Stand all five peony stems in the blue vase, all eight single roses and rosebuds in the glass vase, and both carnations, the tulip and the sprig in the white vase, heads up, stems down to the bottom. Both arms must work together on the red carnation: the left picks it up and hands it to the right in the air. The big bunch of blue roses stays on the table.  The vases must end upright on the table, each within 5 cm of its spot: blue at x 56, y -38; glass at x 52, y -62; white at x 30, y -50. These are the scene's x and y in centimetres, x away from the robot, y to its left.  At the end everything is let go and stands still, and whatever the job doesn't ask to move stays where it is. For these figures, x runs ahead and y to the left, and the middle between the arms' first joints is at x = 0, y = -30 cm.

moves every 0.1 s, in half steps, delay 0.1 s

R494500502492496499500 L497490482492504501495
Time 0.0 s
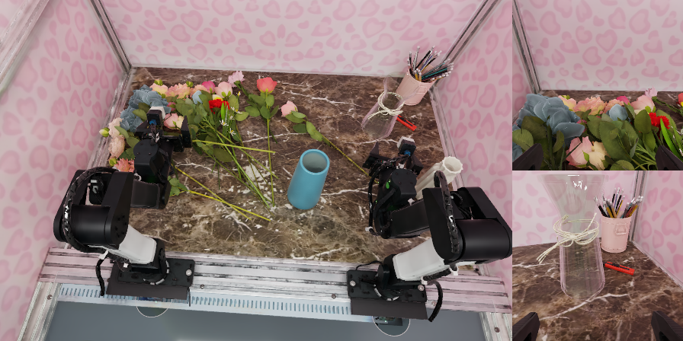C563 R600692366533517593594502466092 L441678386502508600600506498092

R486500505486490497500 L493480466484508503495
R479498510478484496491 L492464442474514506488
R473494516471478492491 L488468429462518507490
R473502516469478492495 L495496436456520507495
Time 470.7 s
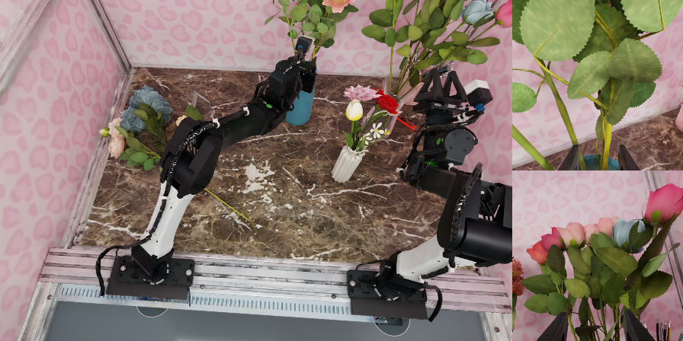C563 R611635386510458590596527502046 L541657421545508589589504454033

hold
L493494487
L486490473
L472482452
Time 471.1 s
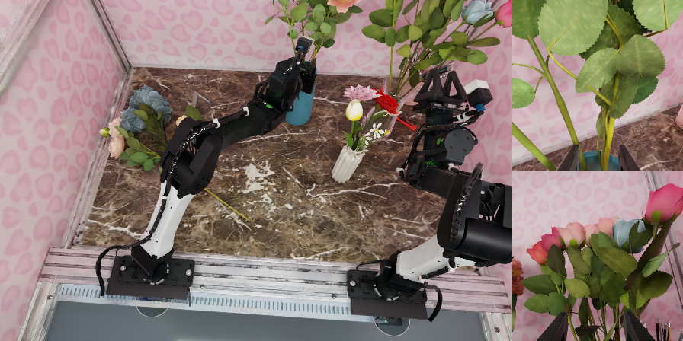C563 R611635386510458590596527502046 L540659421545509589589505454033

L459462435
L458452425
L466442428508498493500
L471430442511498491500
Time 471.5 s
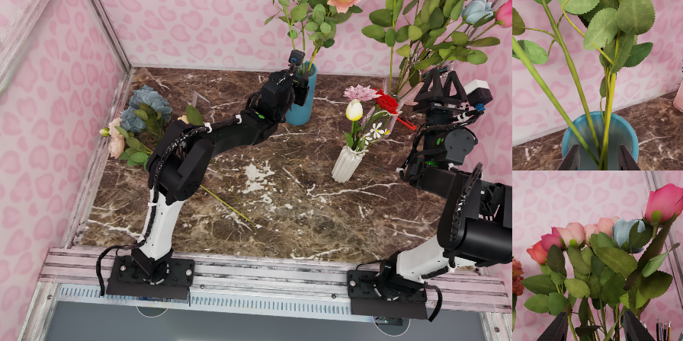C563 R611635386510458590596527502046 L535663412546515588588506453033

L474424454513498489500
L475426462515498489500
L475430466513496489500
L479434468513496489500
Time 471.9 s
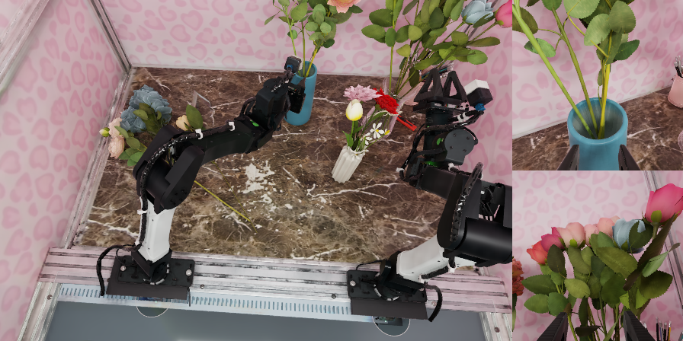C563 R611635386510458590596527502046 L532661405546515588588506453033

L484434471513498489500
L486436477513498489500
L486436479511498489500
L484438477511498491500
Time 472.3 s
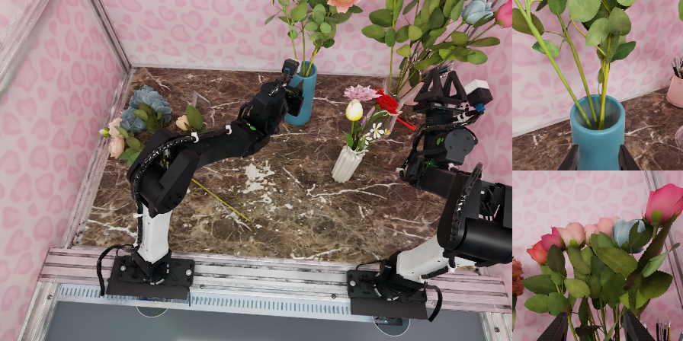C563 R611635386510458590596527502046 L531660403546514588588506453033

L484438473511498491500
L484440475511498491500
L488442481511498491500
L491444487511498491500
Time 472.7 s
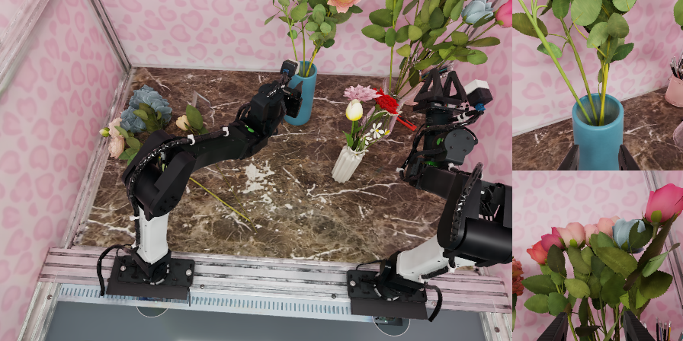C563 R611635386510458590596527502046 L530659401546514588588506453033

L491446489511498491500
L491446489511498491500
L491446489511498491500
L493450489509498491500
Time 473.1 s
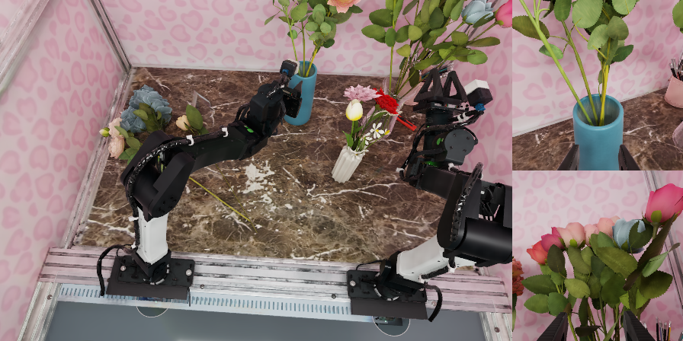C563 R611635386510458590596527502046 L529657400546513588588506453033

L495464492508498493500
L498486498
L498506502
L500514502
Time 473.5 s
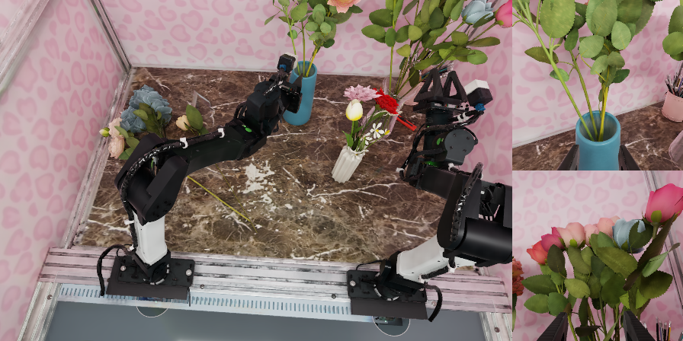C563 R611635386510458590596527502046 L529650399545507589589504454033

L500514502
L500510502
L500508502
L500508502
L502508502
L502508502
L502508502
L500508502
L502508502
L500508502
L500508502
L500508502
L502508502
L502506502
L502506502
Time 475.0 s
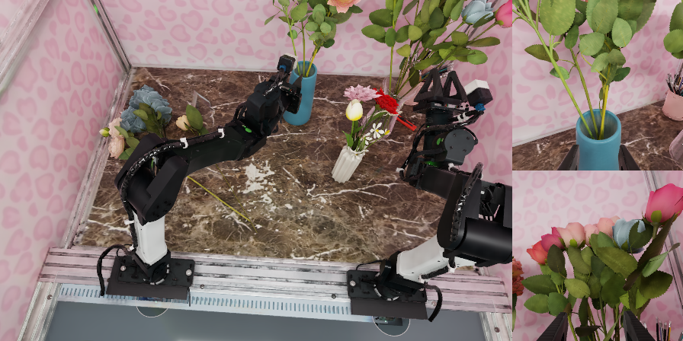C563 R611635386510458590596527502046 L528651399545507589589504454033

L500504502
hold
hold
hold
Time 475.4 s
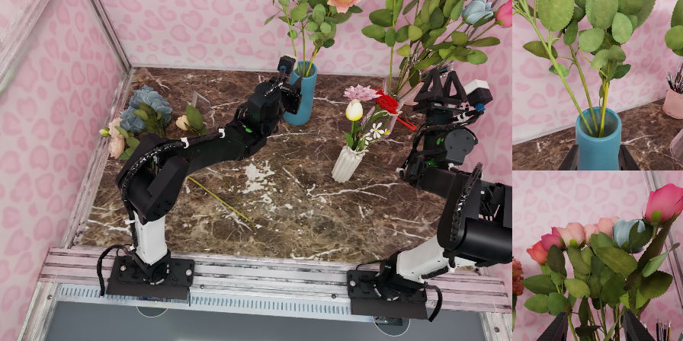C563 R611635386510458590596527502046 L529652399545508589589505454033

L485502485494494500500
L468508470488488501500
L446514452480480500500
L431500437478476498500
L431480437481474493500
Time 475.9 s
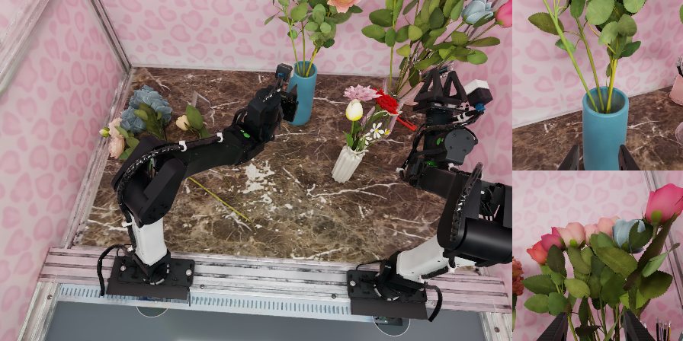C563 R611635386510458590596527502046 L523659394539519590591505460033

L425482440479472492500
L423498440475470494500
L425512442474472498500
L423518438472470498500
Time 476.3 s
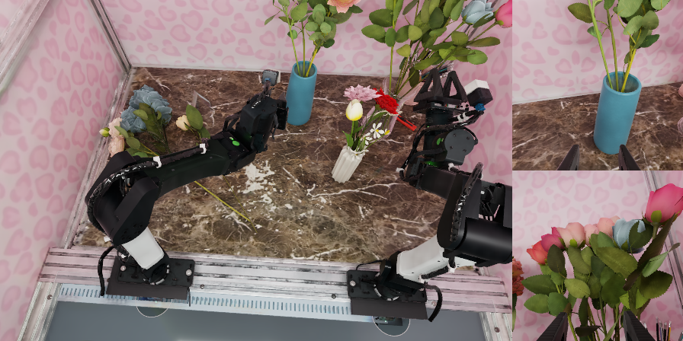C563 R611635386510458590596527502046 L515656387529526592595499470033

L419518436472470498500
L421518438474470498500
L419518436474470500500
L417522434472468500500
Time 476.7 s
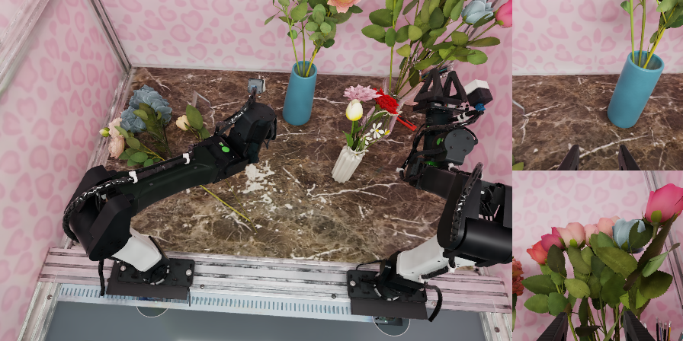C563 R611635386510458590596527502046 L504659377517539591599496484033

L419524436472470502500
L414524432472468502500
L412522431472468502500
L419514436474470500500
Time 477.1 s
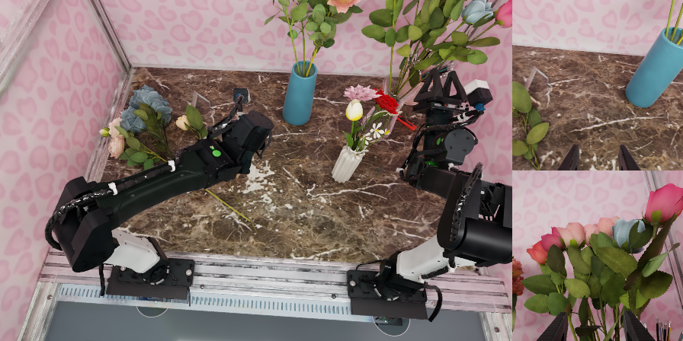C563 R611635386510458590596527502046 L496663370506551586600496496033

L417510436474468500500
L415506434474464498500
L427500443478470500500
L421502444476466500500
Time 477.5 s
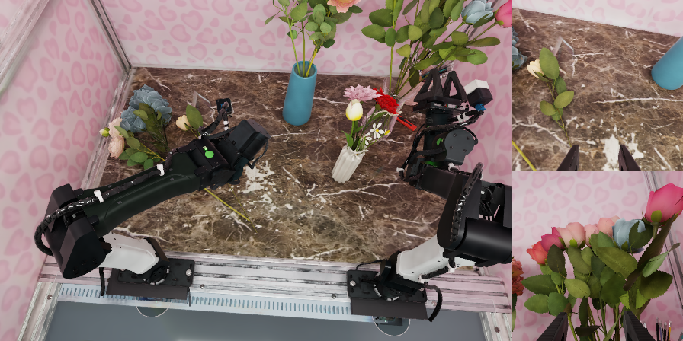C563 R611635386510458590596527502046 L486668361494563577599497510033

L417506444472464500500
L415510444468460500500
L417514444464460501500
L420520454460458501500
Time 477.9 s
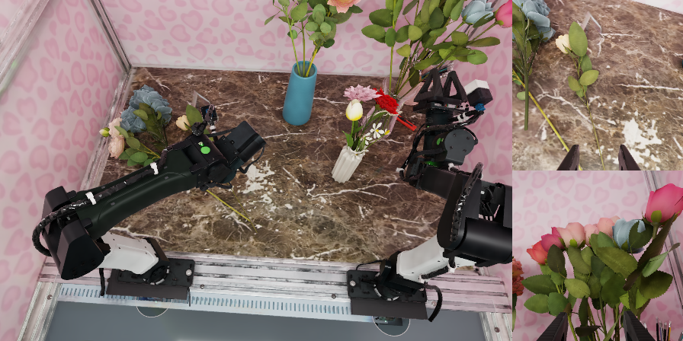C563 R611635386510458590596527502046 L476670353482574564596500528033

L427526462458458503500
L437530469456458503495
L444528472456460503495
L450524478456460503495
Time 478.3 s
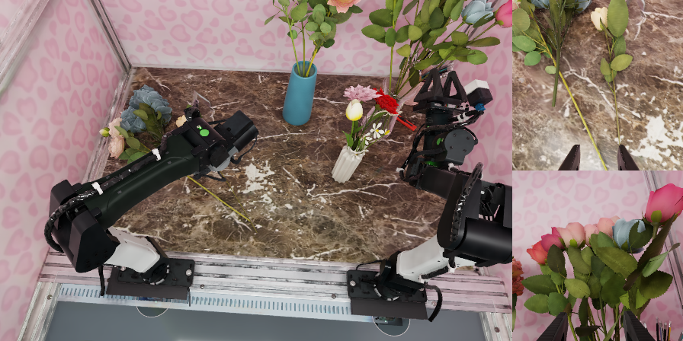C563 R611635386510458590596527502046 L468674352471584546589506544030

L452522480456460503500
L454522481456462503500
L454522479454462504500
L456520477454462504495
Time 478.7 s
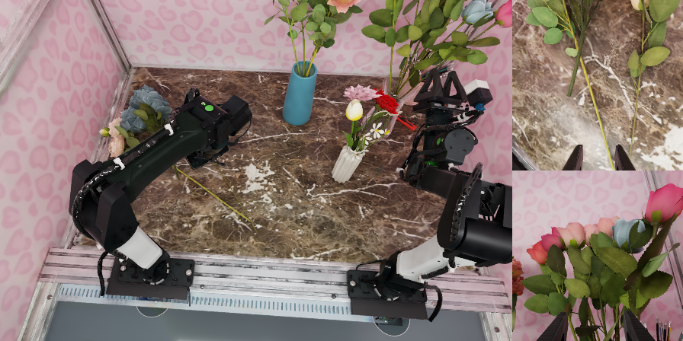C563 R611635386510458590596527502046 L462680353464591519578518560027

L458518475454462504495
L458516475454462504495
L460514473452462504500
L462532481454464504500
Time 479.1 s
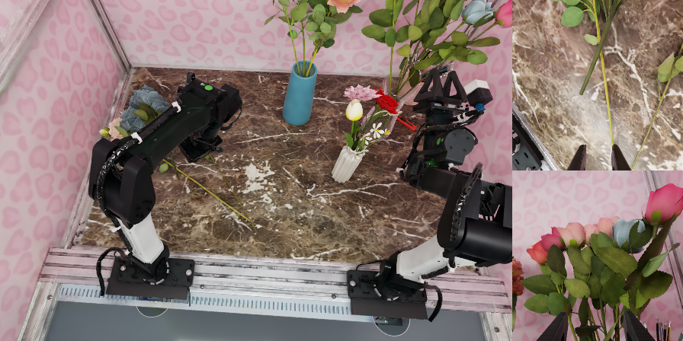C563 R611635386510458590596527502046 L458684354463593497567529568021

L467548487454466504500
L475538482464474503500
L487532487476484504500
L495522490486490503500
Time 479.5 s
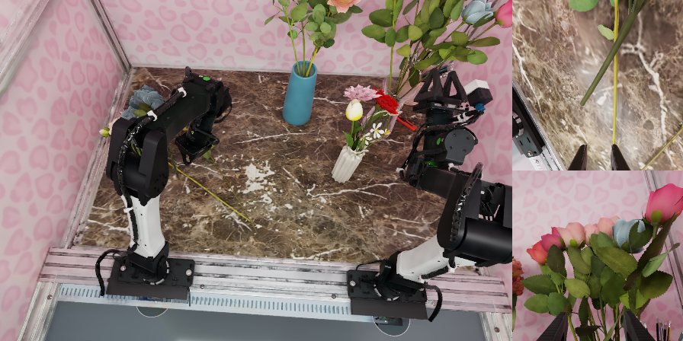C563 R611635386510458590596527502046 L454694356465590475556542571020

L498524496490494503500
L496528500492494503500
L496524498492494503500
L492514495494494502500
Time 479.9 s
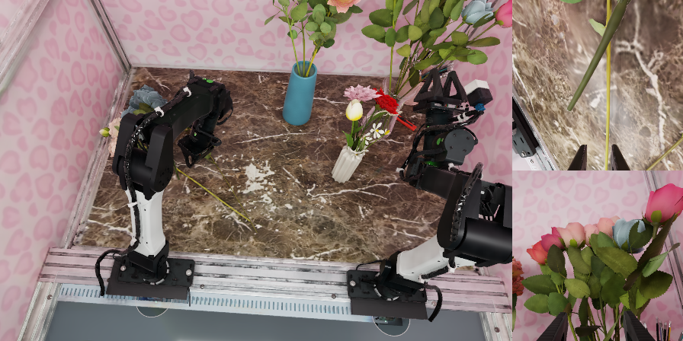C563 R611635386510458590596527502046 L455699357465590473555543571020

L491510491492496505500
L489510489492496505500
L489512487490496505500
L489514487490496505500
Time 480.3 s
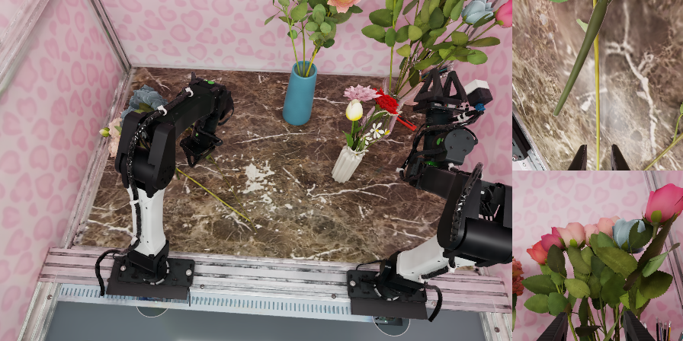C563 R611635386510458590596527502046 L455701359466590474555542572020

L487514487490496505500
L487510485490496507500
L484504481489496507500
L484500479489496507500
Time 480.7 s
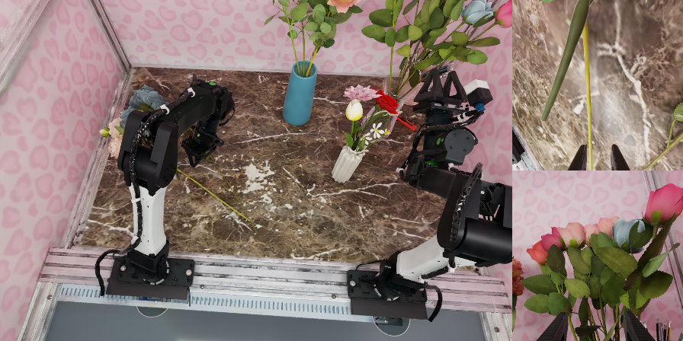C563 R611635386510458590596527502046 L456704361466591474555541572020

L484498477489496507500
L484496477490496507500
L484496479490496505500
L486496479490496505500
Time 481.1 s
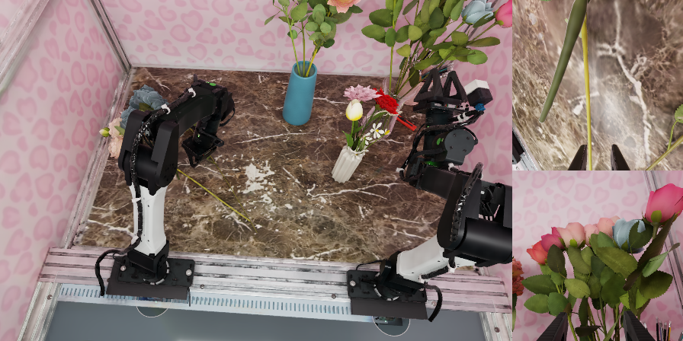C563 R611635386510458590596527502046 L456704360466590473555542572020

L488494481490498505500
L493494485492498505500
L495496488494500502500
L498498494
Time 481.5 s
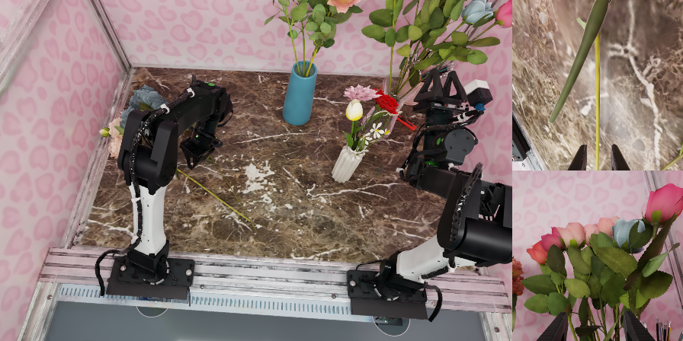C563 R611635386510458590596527502046 L454704358465589470553545572020

hold
hold
hold
hold
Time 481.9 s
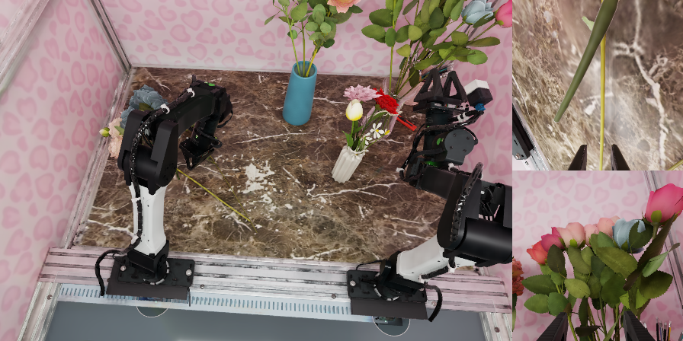C563 R611635386510458590596527502046 L454704358464588469553547571020

L498512500506504506500
L494522498511508513500
L490536497520514519500
L490536507528516520500
L495530516533516517500
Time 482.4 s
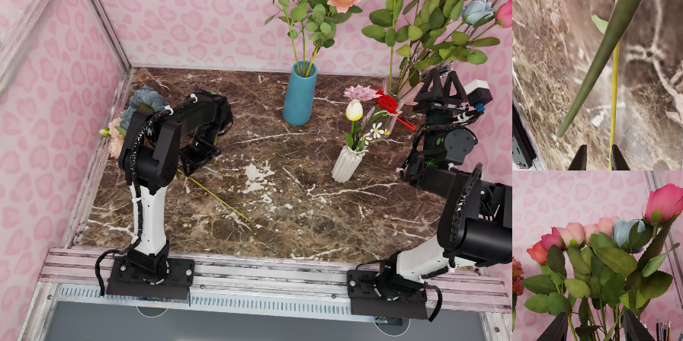C563 R611635386510458590596527502046 L451710353455583468551553567020

L496518528533512509500
L497508534530508504500
L499504534526504500500
L500502528524504498500
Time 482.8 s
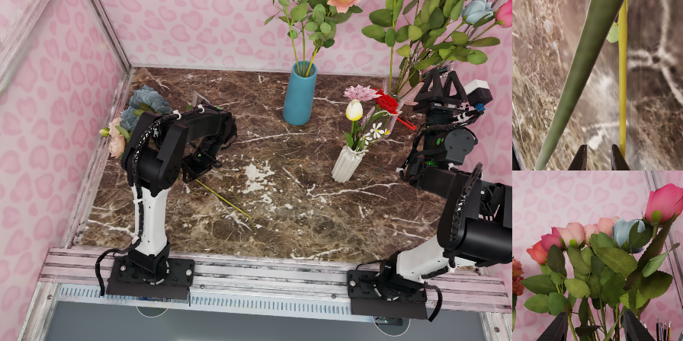C563 R611635386510458590596527502046 L449715353449582475551552568020

L500498524520502496500
L500498522518502497500
L502498522518502497500
L500496522518502497500
